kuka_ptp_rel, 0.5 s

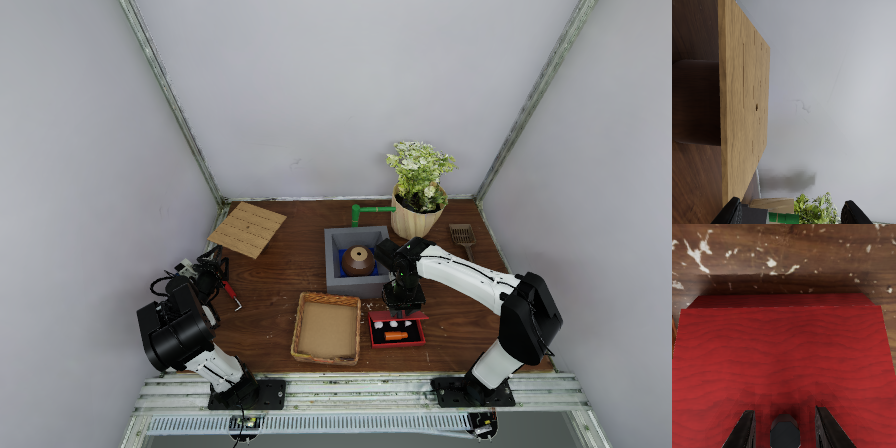R joints 40 96 73 -75 -6 37, 188 -120 112, -18 -2 -98, 4 -100 1, 39. L joints 38 95 22 69 47 -89, 362 426 161, 98 -18 -5, 5 1 100, 61. Camera -121 62 873, 65 0 -76, -1 -100 -1

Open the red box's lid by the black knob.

R: PTP_REL {A1 10.81, A2 -14.78, A3 -6.90, A4 3.05, A5 11.53, A6 15.30}
R: GRIP(40.2)
L: GRIP(62.3)
